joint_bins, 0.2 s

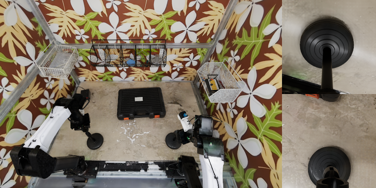R joints -8 38 56 -77 -14 -23, 155 -284 222, 52 17 -84, 32 -95 1, 74. L joints -5 77 69 -85 3 -29, 198 282 172, -7 -4 -100, 40 -91 1, 36. Camera -101 -70 889, 62 2 -79, 1 -100 -2

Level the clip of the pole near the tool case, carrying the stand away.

128 133 139 122 129 128 211 126 124 126 131 126 126 71
